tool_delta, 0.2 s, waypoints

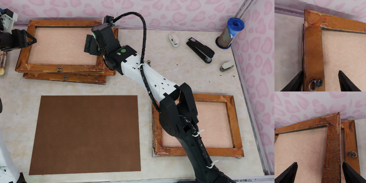R -94 728 563, -35 60 72, 92 38 13, 85. L -381 762 573, 42 74 52, 89 -46 -8, 65. Camera 863, 8 90 43, 100 -9 0

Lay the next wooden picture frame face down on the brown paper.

R496456445510502500499 L469570481486497500499
